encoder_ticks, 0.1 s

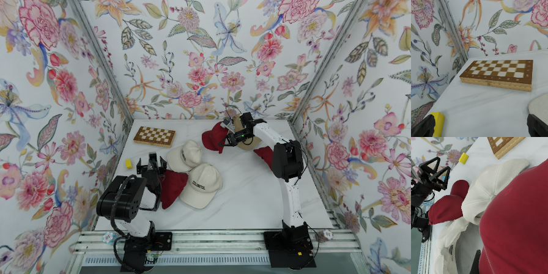R joints 15 134 113 -53 -61 -24, 438 -30 136, -10 88 -46, 70 -26 -66, 4. L joints -6 94 9 78 -24 13, 348 336 124, 95 31 -10, 27 -93 -26, 94. Camera -131 59 877, 64 -1 -77, -1 -100 0
2220,3572,3338,1442,1351,1778,4,1977,3112,2154,2933,1776,2191,94

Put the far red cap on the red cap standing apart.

2217,3562,3338,1448,1355,1779,0,1977,3112,2154,2933,1776,2191,94
